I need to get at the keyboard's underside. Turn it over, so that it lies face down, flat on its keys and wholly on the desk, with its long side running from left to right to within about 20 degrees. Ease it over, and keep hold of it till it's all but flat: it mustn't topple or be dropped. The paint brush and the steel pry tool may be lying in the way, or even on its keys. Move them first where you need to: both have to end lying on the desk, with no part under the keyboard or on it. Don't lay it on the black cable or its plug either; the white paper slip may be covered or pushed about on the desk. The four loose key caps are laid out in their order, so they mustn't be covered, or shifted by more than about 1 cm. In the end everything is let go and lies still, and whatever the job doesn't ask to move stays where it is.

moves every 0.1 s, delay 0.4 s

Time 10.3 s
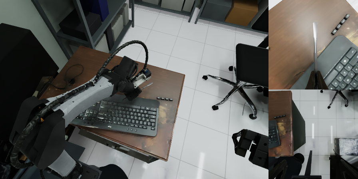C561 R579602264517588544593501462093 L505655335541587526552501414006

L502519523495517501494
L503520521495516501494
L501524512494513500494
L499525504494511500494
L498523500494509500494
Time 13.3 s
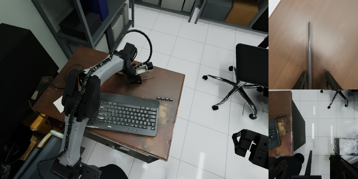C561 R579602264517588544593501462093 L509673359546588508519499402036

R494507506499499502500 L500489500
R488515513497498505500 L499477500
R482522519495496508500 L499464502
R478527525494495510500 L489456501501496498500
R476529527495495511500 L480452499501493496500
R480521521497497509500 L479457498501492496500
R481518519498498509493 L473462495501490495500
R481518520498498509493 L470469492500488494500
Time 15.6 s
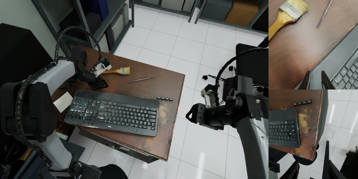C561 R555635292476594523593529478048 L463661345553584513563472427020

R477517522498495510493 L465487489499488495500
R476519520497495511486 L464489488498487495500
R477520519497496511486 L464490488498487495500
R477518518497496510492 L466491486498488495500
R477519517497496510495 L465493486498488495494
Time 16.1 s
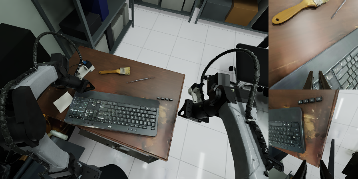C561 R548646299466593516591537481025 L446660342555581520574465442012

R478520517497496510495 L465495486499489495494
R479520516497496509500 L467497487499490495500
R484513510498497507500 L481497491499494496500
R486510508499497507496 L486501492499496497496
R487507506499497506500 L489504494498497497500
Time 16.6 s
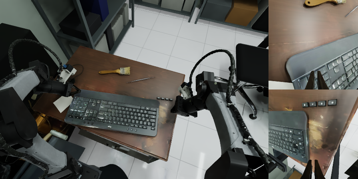C561 R542656306456589510588545483005 L429661338555579527581457461005

R488509507499497506500 L488505494498497497500
R488510505498497505500 L486505494498496497500
R489508503498497505500 L489503495499497498500
R490505503499497505500 L492500497
R491502502500498504500 L496499499
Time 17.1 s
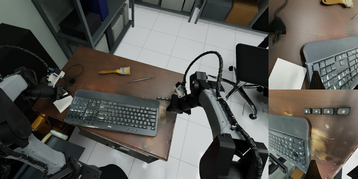C561 R538662311451587508586549484000 L419662334555578531584453472000

R491503502500498504500 L497500499501500499500
R491504501499497504500 L496501500501499499500
R491506500498497504500 L495502499
R491507499498497504500 L494503499501499499500
R491504499498498503500 L496503500
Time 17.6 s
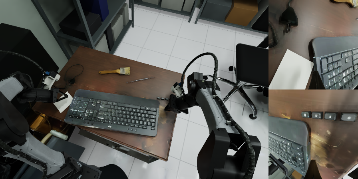C561 R537665312450586507585551484000 L415665332554578531584450477000

R492501500499498503500 L499501500
R492500499499498503500
R493500499499498503500 L501498501
R493500498498498503500 L501498501
R493500498498498503500 L501498501
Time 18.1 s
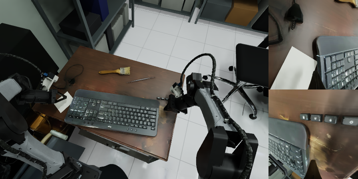C561 R537667313449586506584551484000 L413666332555578532584449480000

R493500498498498503500 L501498501
R495500497498499502500 L500498501
R498499497 L500498501
R499499498
hold
hold
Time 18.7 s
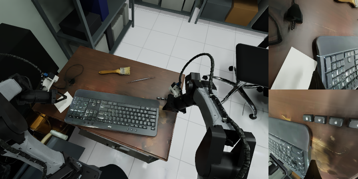C561 R535667313447585506584553485000 L413666332555577532584449479000

hold
hold
R500502499 L501501499
R500503498 L503503498
R500505497501499500500 L504506497500499500500
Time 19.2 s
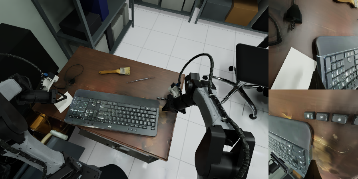C561 R534667312446584504583554485000 L413666332555577532583449478000

R499507495 L504506497
R499508494 L504506498
R499507495 L504504499
R499503497 L504503500
R499503499 L502503501
R499503499 L501503502
R500504500 L501505502
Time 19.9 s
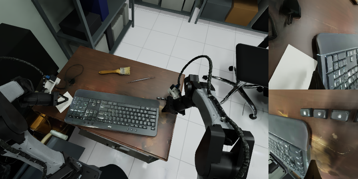C561 R534669311446584503583554485000 L414669330556577532583449479000

R500502500 L501504501
R500503499 L501505501
R499505499 L501507501
R499507498 L502510500
R499506498 L502509500
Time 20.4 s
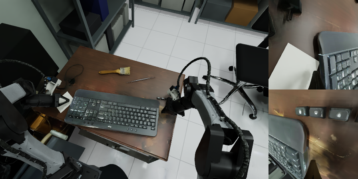C561 R534671311446584503583554485000 L414671330555577533584449479000

R500507498 L502511500
R500508498 L502512500498499499500
R500509498 L502514499497499499500
R499509498 L503512499497499499500
R499508498 L502512499497499499500
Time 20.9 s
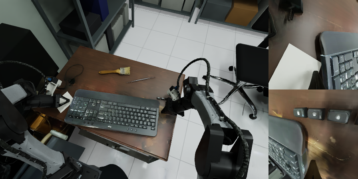C561 R534672311446584504583554486000 L414673330554577534584451478000

R499508498 L502513498497499499500
R499509497 L502515498497499499500
R500500500 L500500500500500500500
R500500500500500500500 L500500500
hold
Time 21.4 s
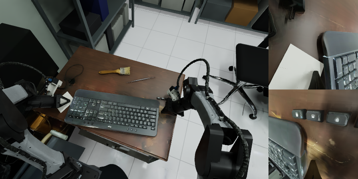C561 R534673311447584505583554486000 L414674330554577534584450478000

hold
hold
R494500499500498500500 L506499503500503501500
R489499499 L512498504500504501500
R489499499500497500500 L511498504500504501500
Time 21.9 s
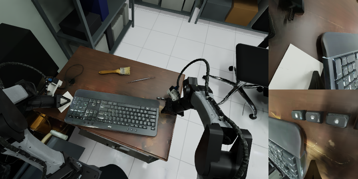C561 R534673312447584505583554486000 L414674331555576535583450478000

R489498499501497501500 L514498502500504499500
R491498500 L513498500499504498500
R490497500501498503500 L513498499498503498500
R487497500501498503500 L514498497498503497500
R486496500501498503500 L513498497498503497500
R485494501502498504500 L514498497498503496500
R483492501502498505500 L515497497498503496500
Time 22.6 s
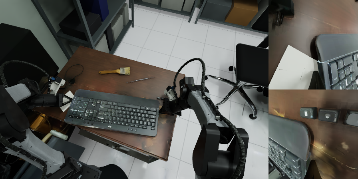C561 R531673311446584504584554489000 L418674332557576533582450474000

R482490502502498506500 L515496497498503495500
R482490502502498506500 L515496497498502495500
R482490502502498506500 L515496497498502495500
R482490502502498506500 L515496497498502495500
R482491502502498506500 L515496497498502495500
R483491502502498506500 L515496497498502495500
R483490502502498506500 L515496497498502495500
R483491502502498506500 L515497497498502495500
R483491502502498506500 L515496497498502495500
R481491502502497507500 L518496495497503493500
R479491502502497508500 L521495493496503491500
R473487502503496510500 L526493491496503488500
R467484503503495513500 L532490489495503485500
R468480502506495518500 L533485490494503485500
R469475502509495524500 L534479490494502484500
R469472501512496529500 L534475490495502484500
R469468500515496533500 L534473489496502483500
R469462499518496532500 L536468488497502482500
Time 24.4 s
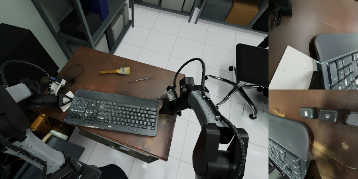C561 R531673311446584503584554489000 L418674332557576533582450473000

R469456497520496530500 L537463488497503482500
R470448495523495527500 L539458490499504481500
R470442494525494526500 L541454492500505480500
R471439493528495523500 L543452494502507479500
R471439491529495522500 L546450495503508478500
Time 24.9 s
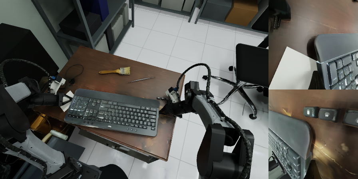C561 R531673311434574511574567495000 L418672332557576533582450473000

R472441488531495520500 L547449496504510478500
R472442487532494520500 L548448496505511478500
R472444485532494519500 L549446496506513478500
R473444484533493518500 L549446495506514478500
R473445482534492516500 L548445495507515478500
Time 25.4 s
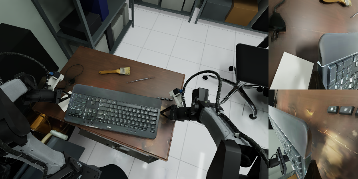C561 R531664307428564529569572511000 L419664334558574533581452466000

R473445481535491514500 L547446494508515478500
R473444482536490512500 L546447494508515477500
R473443483537490510500 L545448494508515477500
R474439488537489507500 L543445498511513475500
R475434493537489504500 L541445501513511474500
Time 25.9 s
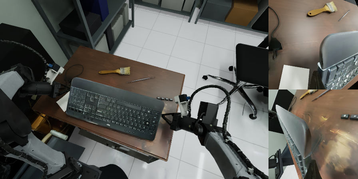C561 R530655301428550549567568530000 L422654338562571534575458449000

R476433504535489501500 L537448504514508472500
R476434511533489500500 L534451507514507472500
R477442519528488500500 L532457510514505472500
R478446526524488500500 L531462514514504472500
R479449535523489500500 L531466517515505473500
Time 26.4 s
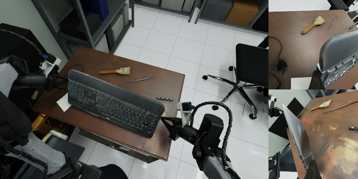C561 R528647296429534562568559545000 L423641344568562539566471430000

R479453538523489499500 L532469519515506472500
R479461535520490500500 L534477518512507474500
R480465533517491500500 L536481516510508475500
R480472526512492502500 L538490511505509478500
R479477520507492503500 L538496507501509480500
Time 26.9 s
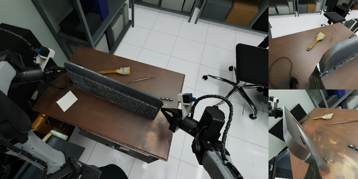C561 R527640305429528564568552553000 L423633353574545550562483423000

R477483510500493505500 L537503499494509483500
R476487504494493507500 L536508493488508485500
R476492498489494508500 L536508487482508487500
R475498494484495509500 L536509484477508490500
R475500489480495509500 L536505479473508492500
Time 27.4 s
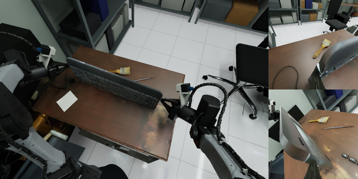C561 R529642316429530564568553550000 L423636361575536555563485424000

R475503485476496510500 L537502475470508494500
R474503481474496510500 L536501469468508494500
R473502478475497510500 L535501465468507492500
R473502478478496509500 L535501464470507490500
R473502478481496508500 L535501464472506489500
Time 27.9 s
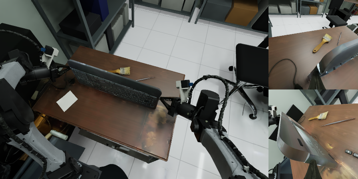C561 R528642317428536560565566538000 L422642361573546550565476428000

R473501479483496507500 L535501464473506489500
R474501479485496506500 L536501464473505488500
R474501479486495505500 L536501464473505488500
R474500480486495505500 L536501464473505487500
R474500482488495504500 L536501465475504486500
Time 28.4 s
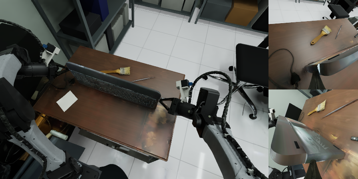C561 R527642314427542553560578520000 L421641358569559541567469432000

R475499484491495504500 L537501468477504485500
R476499486494495503500 L538501470479504485500
R477499488496495503500 L539500472480505485500
R477499489497494503500 L539500473480505485500
R477499490498494502500 L539500473481505485500
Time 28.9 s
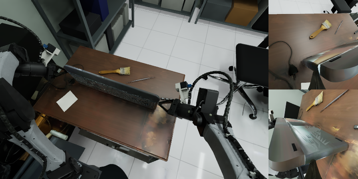C561 R526642311426546549556582508000 L420641354567565536568465436000

R477498490498494502500 L539500474481505485500
R477498490498494502500 L539500474482505484500
R477498491499494502500 L539500474482505484500
R478498491499494502500 L539500475482505484500
R478498491499494502500 L539500475482505484500
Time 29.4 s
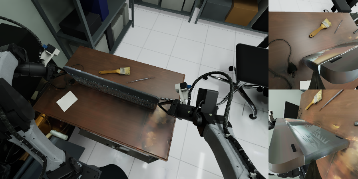C561 R526642310426547548556583505000 L420641354567566535569464437000

R475496485494492504500 L537504467475501486500
R472493478489489506500 L534507460469497487500
R469494471483489508500 L532510451465495488500
R468494467481489510500 L530511445465495490500
R467497464483491511500 L530511441467497489500
R468498464486493511500 L530511440469499487500
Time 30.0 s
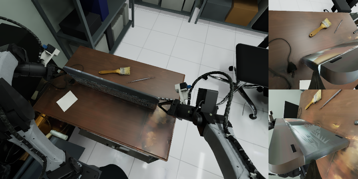C561 R525642309426548546556583503000 L419642353566567534569462439000

R468501465492494509500 L531511440473500484500
R469502466498495507500 L531512440475500481500
R470503471506496504500 L533512443481501480500
R473500479515497501500 L536509447486501478500
R475497490523497500500 L537507452492500477500
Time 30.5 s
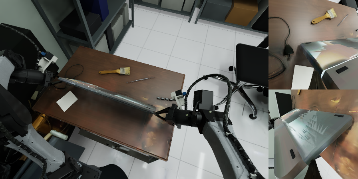C561 R521645299422554531551584483000 L415646343561574529576456453000

R477494500529497499500 L538504456497499476500
R478492512533496499500 L538503462502499474500
R480490521536496499500 L539504466505499473500
R481486528538495499500 L539503472507500472500
R482483533539495499500 L540502476506500472500
